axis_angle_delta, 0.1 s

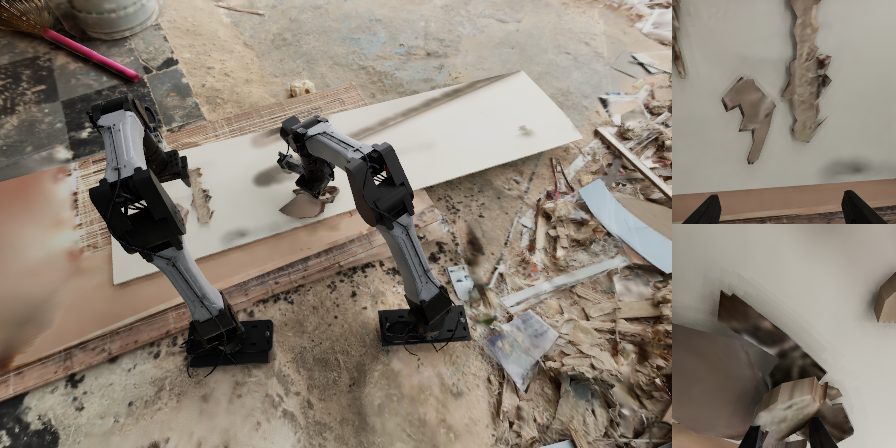R 381 6 35, 3 -4 -100, 82 -57 5, 30. L 347 366 145, -1 0 -100, 24 -97 0, 76. Camera -180 -20 891, 47 -2 -88, -6 -100 -1

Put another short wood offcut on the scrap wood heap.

right position: -0.2 0.0 5.2; rotation: 0.42 -0.91 -0.02 0.1; gripper: 2.5
left position: 0.0 0.0 0.0; gripper: 7.6
